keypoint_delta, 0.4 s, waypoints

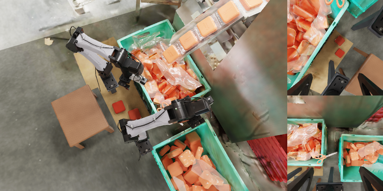R 238 1009 218, 43 88 22, 47 -1 -88, 92. L -72 1178 429, 17 96 -21, -47 -11 -87, 92. Camera 1662, 0 96 28, 100 0 0

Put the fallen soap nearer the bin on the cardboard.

L489654426427511549496504491
